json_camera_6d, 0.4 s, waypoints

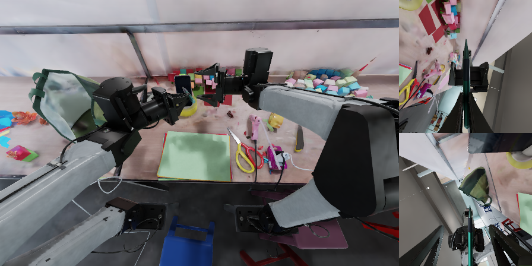R -2 -165 439, -97 -8 22, 8 77 64, 80. L -42 -114 396, 74 -49 46, -11 -76 -64, 10. Camera 556, -1 -47 -88
{"right": {"position": [-0.002, -0.165, 0.439], "rotation": [0.220, -0.636, 0.739, 0.078, 0.767, 0.637], "gripper": 0.080}, "left": {"position": [-0.042, -0.114, 0.396], "rotation": [-0.659, -0.426, 0.620, -0.107, -0.763, -0.638], "gripper": 0.010}}

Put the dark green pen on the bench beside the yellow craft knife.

{"right": {"position": [-0.035, -0.144, 0.425], "rotation": [0.120, -0.649, 0.751, 0.110, 0.761, 0.640], "gripper": 0.080}, "left": {"position": [-0.042, -0.114, 0.394], "rotation": [-0.657, -0.433, 0.618, -0.109, -0.756, -0.646], "gripper": 0.000}}
